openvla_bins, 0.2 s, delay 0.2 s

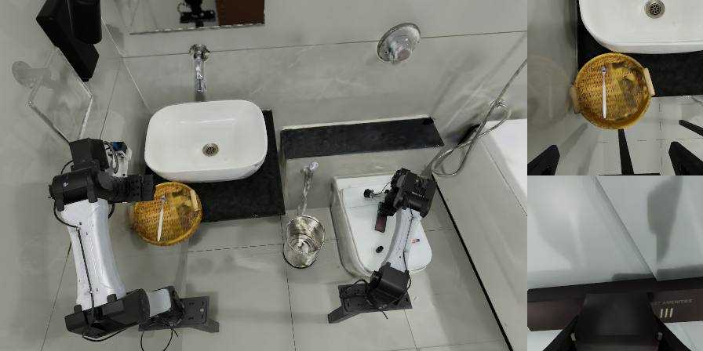R 562 158 1345, 2 53 85, 44 -77 47, 59. L -345 40 774, 0 8 100, 100 -8 1, 95. Camera 986, -2 -52 -86

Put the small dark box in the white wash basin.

128 128 127 129 128 128 134 128 128 128 128 128 128 255
